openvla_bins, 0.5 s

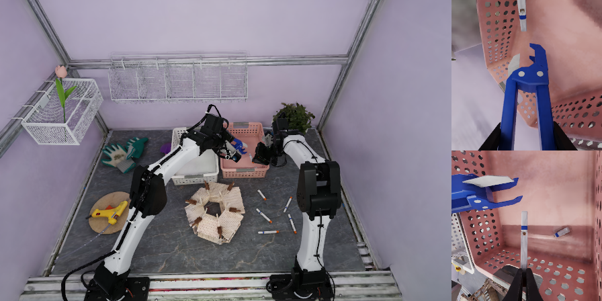R 123 43 978, -53 34 78, 82 45 36, 6. L 16 -42 1010, 48 -2 88, -61 71 35, 48. Camera 874, 0 -64 -77

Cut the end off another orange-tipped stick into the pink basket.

126 130 132 128 127 129 0 128 128 128 128 128 128 127
